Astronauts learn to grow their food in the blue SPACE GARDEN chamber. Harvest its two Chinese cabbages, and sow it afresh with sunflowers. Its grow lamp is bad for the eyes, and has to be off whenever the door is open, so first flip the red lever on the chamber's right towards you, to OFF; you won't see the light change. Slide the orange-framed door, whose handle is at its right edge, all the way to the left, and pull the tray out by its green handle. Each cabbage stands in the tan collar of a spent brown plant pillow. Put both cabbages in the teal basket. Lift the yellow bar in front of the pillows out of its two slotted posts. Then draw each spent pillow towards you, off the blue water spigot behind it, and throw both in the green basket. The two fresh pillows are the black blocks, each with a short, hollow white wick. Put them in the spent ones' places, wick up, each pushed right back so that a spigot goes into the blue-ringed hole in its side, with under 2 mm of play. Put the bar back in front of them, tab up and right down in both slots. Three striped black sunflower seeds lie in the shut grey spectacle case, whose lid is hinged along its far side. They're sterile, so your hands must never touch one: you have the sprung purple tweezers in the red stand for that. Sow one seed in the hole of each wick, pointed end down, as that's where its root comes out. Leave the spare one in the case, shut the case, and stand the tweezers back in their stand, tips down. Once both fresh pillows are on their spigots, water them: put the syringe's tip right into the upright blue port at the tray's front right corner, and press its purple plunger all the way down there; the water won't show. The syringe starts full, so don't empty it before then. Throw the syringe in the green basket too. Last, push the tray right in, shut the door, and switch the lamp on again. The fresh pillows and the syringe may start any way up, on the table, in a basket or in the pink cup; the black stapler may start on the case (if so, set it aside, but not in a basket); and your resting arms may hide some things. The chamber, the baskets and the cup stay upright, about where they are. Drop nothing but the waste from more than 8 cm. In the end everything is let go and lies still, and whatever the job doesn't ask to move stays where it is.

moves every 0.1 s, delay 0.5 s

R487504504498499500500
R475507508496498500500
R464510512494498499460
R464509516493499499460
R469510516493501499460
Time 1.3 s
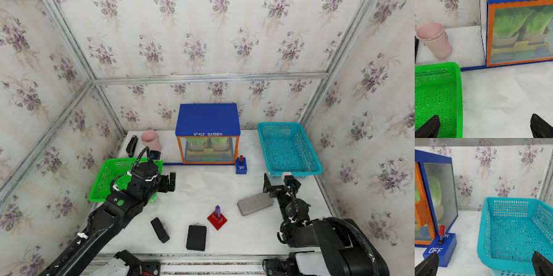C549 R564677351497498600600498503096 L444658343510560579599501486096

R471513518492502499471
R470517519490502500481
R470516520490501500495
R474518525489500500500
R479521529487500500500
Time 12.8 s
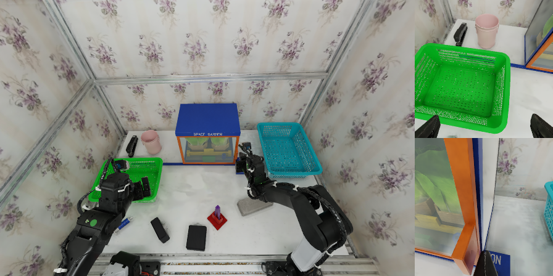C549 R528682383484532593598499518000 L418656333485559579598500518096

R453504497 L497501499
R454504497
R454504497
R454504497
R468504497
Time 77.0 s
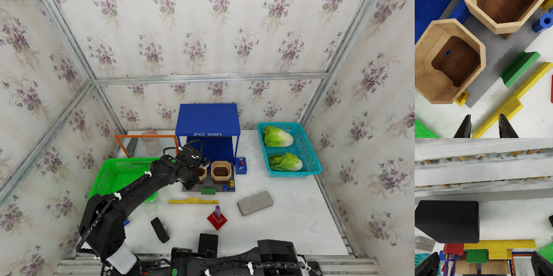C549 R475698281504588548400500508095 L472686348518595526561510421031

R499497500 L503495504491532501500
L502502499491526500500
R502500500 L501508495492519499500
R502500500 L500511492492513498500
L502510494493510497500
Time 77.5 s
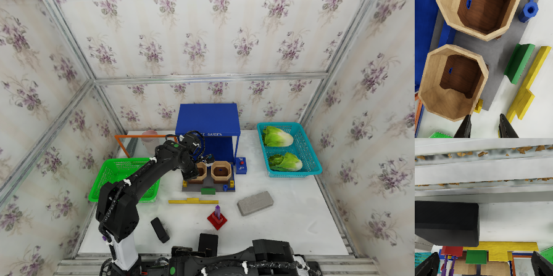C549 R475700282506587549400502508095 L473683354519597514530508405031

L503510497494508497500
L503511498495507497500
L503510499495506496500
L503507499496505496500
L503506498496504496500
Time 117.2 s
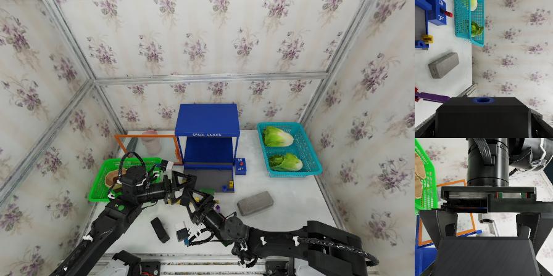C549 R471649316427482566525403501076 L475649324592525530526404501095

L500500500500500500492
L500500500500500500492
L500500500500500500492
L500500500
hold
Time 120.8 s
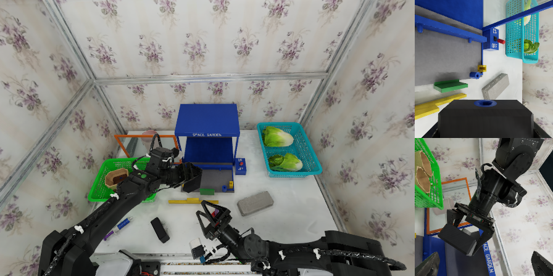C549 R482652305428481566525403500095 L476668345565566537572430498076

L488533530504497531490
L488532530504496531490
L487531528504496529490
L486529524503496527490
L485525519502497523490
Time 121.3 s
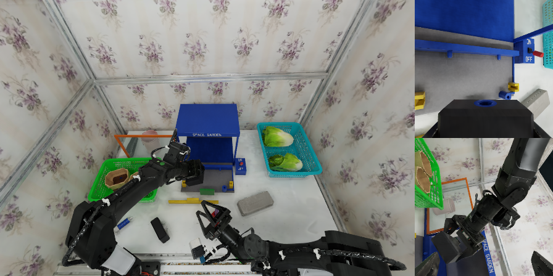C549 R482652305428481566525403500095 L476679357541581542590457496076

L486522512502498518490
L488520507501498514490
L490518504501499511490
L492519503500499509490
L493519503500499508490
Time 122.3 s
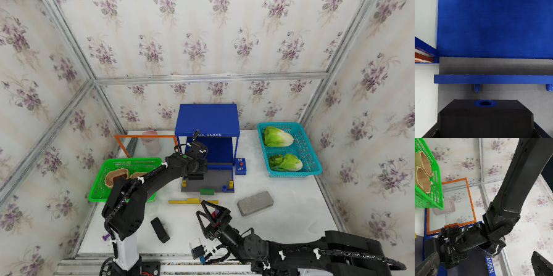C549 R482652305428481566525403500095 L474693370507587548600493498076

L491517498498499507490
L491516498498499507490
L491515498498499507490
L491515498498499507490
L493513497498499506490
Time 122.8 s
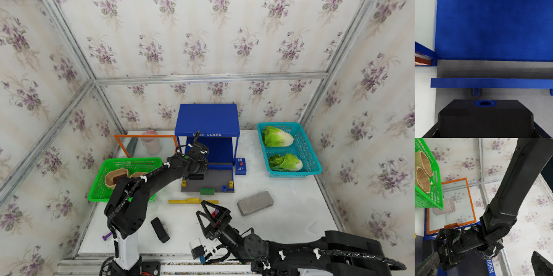C549 R482652305428481566525403500095 L475695371506587550600494498076

L495510497499500504490
L496505497
L498501499
L500498501
L501497501
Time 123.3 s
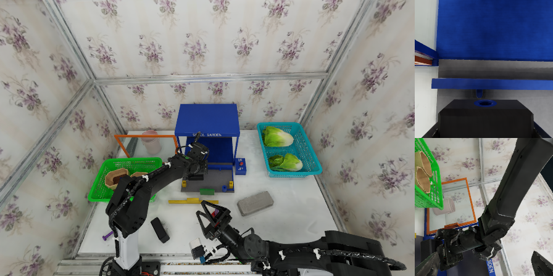C549 R482652305428481566525403500095 L474698372503587549600497499076

L501497501
L501497501
L501497501
L501498501
L501498500
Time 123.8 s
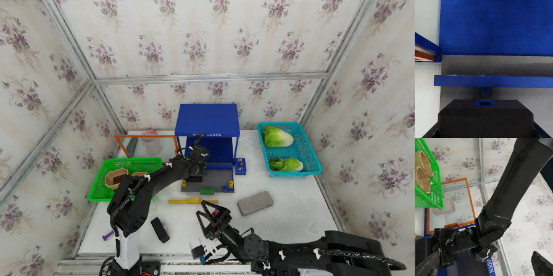C549 R482652305428481566525403500095 L472700371500588548600501498076

L501498500
L501498500
L501498500
L501498500
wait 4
L500500497
L500502495502502499490
L499502495
L499499496
L501493500
L502491502502501498490
L501492501
L501493500
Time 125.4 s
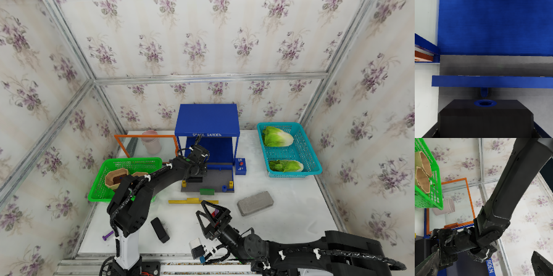C549 R482652305428481566526403500095 L472701370500588548600501498076

L501501500
L500510500
L500519499
L500525498
L501524500
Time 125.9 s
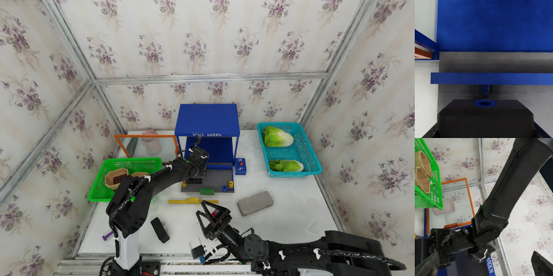C549 R482652305428481566526403500095 L472702370501587549600501497076

L501524501
L501521501
L501520500
L500520499497500502490
L499520498497500502490
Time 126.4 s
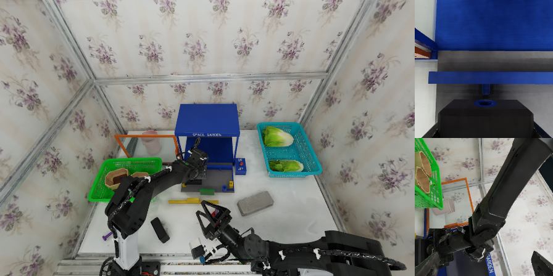C549 R482652305428481566526403500095 L472704369502586550600500497076

L499520497496500502490
L499521497496500502490
L499518497496500502514
L499512497497500501514
L498511497497500501511
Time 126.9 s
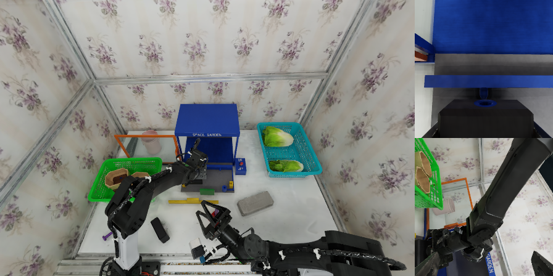C549 R482652305428481566526403500095 L473704370503585553600498497076

L498506497
L499502497
L499500498
L499489498
L499477497
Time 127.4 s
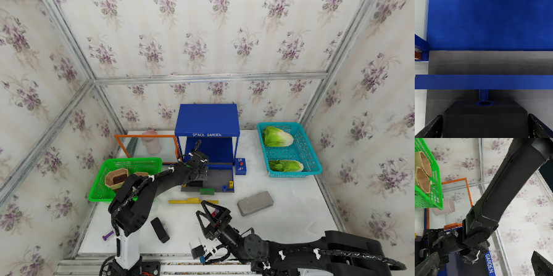C549 R482652305428481566526403500095 L473708370502586551600499497089

L499464497
L501450500
L502451488502500498500
L502458475
L501473464500500499500
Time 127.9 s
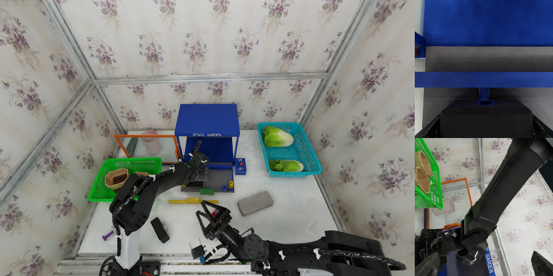C549 R482652305428481566526403500095 L472709369501587549600500497089

L499487461
L497494466498498500500
L495493480500497500500
L496489486501497499460
L497487488502497499460
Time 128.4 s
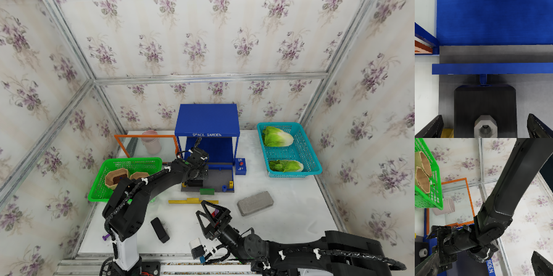C549 R482652305428481566526403500095 L473699365502588548600500495089

L497487486502497499460
L498487486502497499460
L497487489503497499460
L496488491503497499479
L496488491503497500500
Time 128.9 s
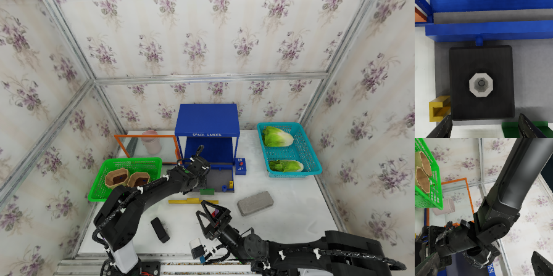C549 R482652305428481566526403500095 L473701354502590544600501494061

L496487492503497500500
L497487494503497500500
L495487497503497500500
L495487499503497500500
L495488499503497500500
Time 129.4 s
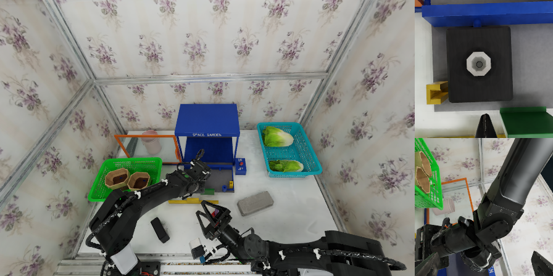C549 R482652305428481566526403500095 L473701349502590543600501494000

L495487500503498500500
L495487500503498500500
L496488500503498500500
L497493500
L498499500
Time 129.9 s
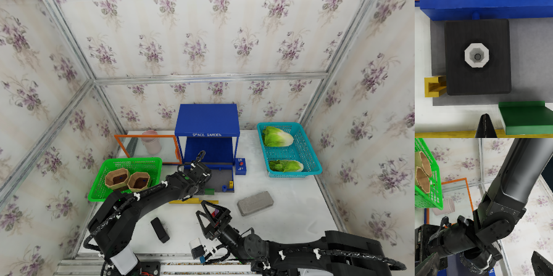C549 R482652305428481566526403500095 L474701347502591542600500494000

hold
hold
hold
hold
hold
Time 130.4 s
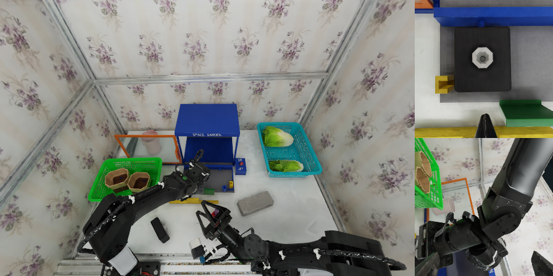C549 R482652305428481566526403500095 L472697347502589545600500496000

hold
L500511501
L500521502
L501530503
L503533505
L504526506
L505514506
L505505507502500498500
L504503506
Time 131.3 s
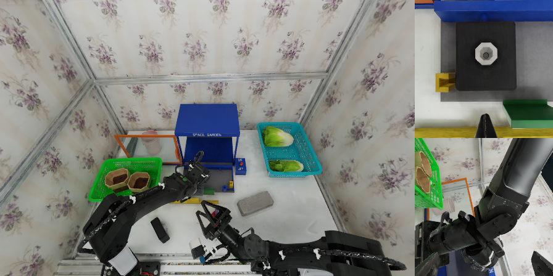C549 R482652305428481566526403500095 L471700346501590545600501496000

L503504504
L502504508
L502504513
L502503516
L504500519
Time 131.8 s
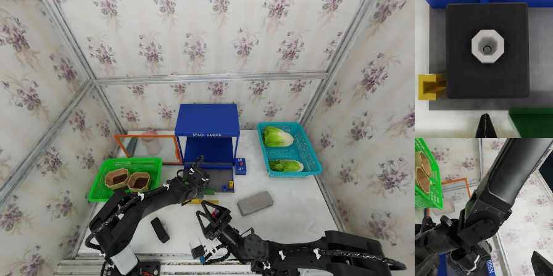C549 R482652305428481566526403500095 L472707346501590545600501496000

L503497517
L503497516
L503498515
L503498515
L503498515
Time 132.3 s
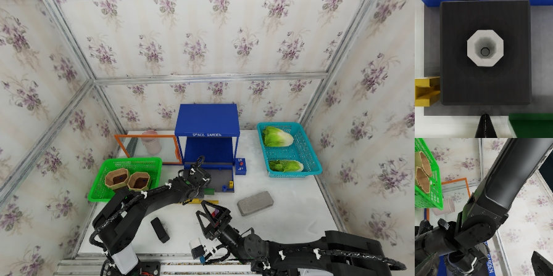C549 R482652305428481566526403500095 L472709347500590544600502497000

L503498515
L503498515
L503498512
L502498509
L503499508
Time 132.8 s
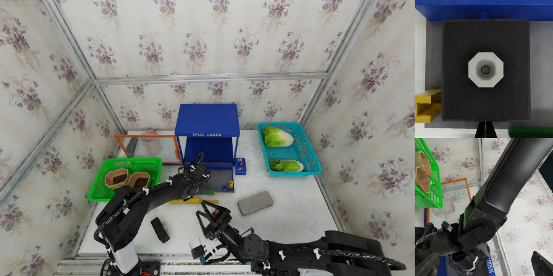C549 R482652305428481566526403500095 L472708351500589545600502497000

L503499508
L503499508
L502499507
L502499504
L501499502
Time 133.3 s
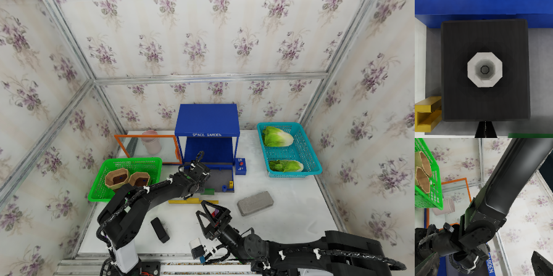C549 R482652305428481566526403500095 L472708353500589545600502497000

L501499502
L501499502
L501499502
L501499502
L501499502
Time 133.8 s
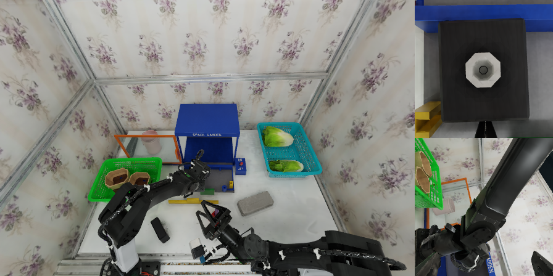C549 R482652305428481566526403500095 L473708354501590544600501496000

L501499502
L501499502
L501499502
L501499502
L501499502
L501499502
L501499502
L501499502
L501499502
L501499502
L501498502
L501499501
R496507497496500503500 L499499502
R492514494492500506500 L497499502
R486523489486501511500 L497499502
R484527488482502515500 L498499502
R484526487479503518465 L498499501
R486525488477504519465 L498499501
R493513494482504517482 L498499501
R492516494482505516500 L499499490
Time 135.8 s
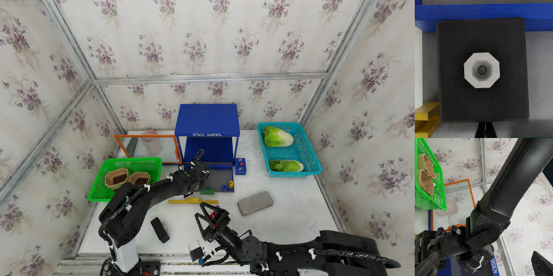C549 R480655304427483567526404504095 L473708354501590544600501496000

R490523493480506515500 L500499479
R490523493483504511500 L500499478
R489528491483504512500 L497497480
R489531491481505513500 L498497483
R485536489480505515500 L495485482497500502500
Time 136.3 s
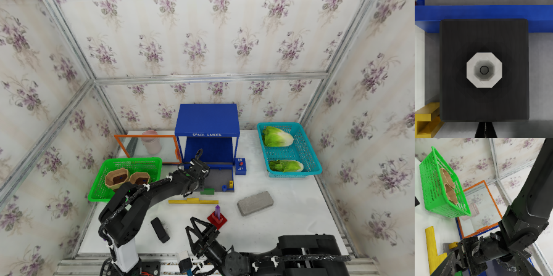C549 R472667297430489570538411524061 L472708355501590544600500496000

R486536487480504517500 L494472479496500503500
R493526494485504514500 L494472479496500503500
R494524495485504515500 L487467476495494501500
R493523494484504518500 L479469471492488500500
R494520494487502515500 L478479470491489501500
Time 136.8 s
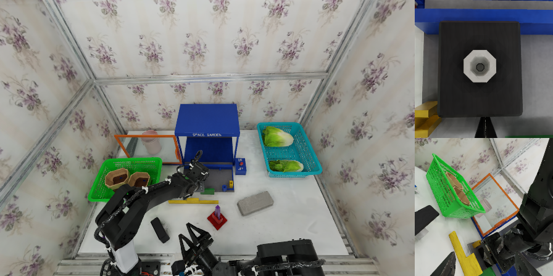C549 R466676293434494575552425540061 L473708355504588548600498496000

R493524492486502515500 L474484469491485499500
R493525492485502517500 L467490468490481498500
R489528490483502520500 L460492466488477497500
R489531489482502520500 L457494463488475496500
R490532490481502520500 L457498460487475496500
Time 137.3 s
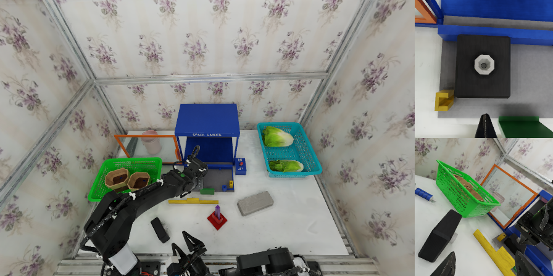C549 R460685289438497578566444550061 L472696353505587549600494501000

R490532490480502521500 L459501457486475495500
R484531502483502517500 L460501457485475494540
R479531514486501512500 L461502457485475494540
R485525515491501506500 L462503457485475493535
R494520513495501501500 L464505456484475493511
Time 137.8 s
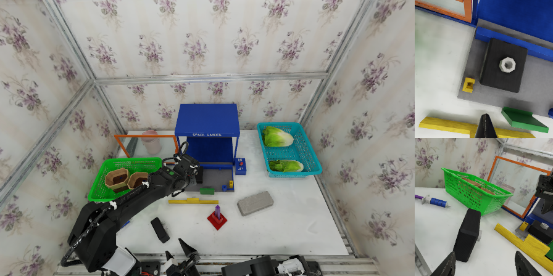C549 R455693284439498580576469557061 L462687350502587549596485524000

R500518505498500497500 L464506455484475493505
R501517501500499496500 L466507455484475492500
R501516500500498496500 L466508454484475492500
R501515500500498496500 L467508454484476492500
R501513500501499496500 L468510454484476492500
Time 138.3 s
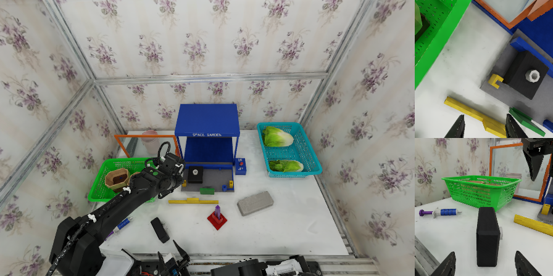C549 R448698285442498582582499558061 L449683344497590544581476553047

R502509501501499497500 L470511453484476491500
R502506501 L471513453484477491500
R502502501 L472513453484477490500
R502500501 L474514454484477490500
R502500501 L476515454484477489500
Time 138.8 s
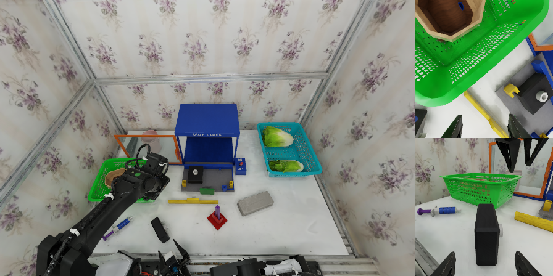C549 R448701286442500581581499558061 L436681339496592538557471577049

L478516454485477489500
L479517454485478488500
L481517455485478487500
L483518456485478487500
L485519456485478486500
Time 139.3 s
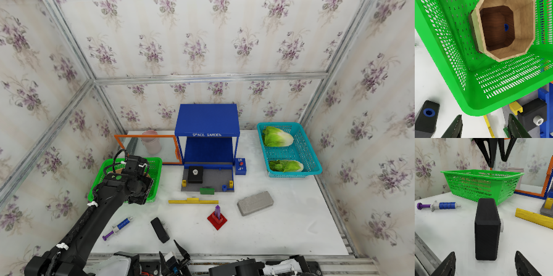C549 R448703286441501581581497559061 L421682333495595532526470592049

L487519457486479485500
L488519458487479485500
L490519459487479484500
L492520460487479484500
L493521461487479483500
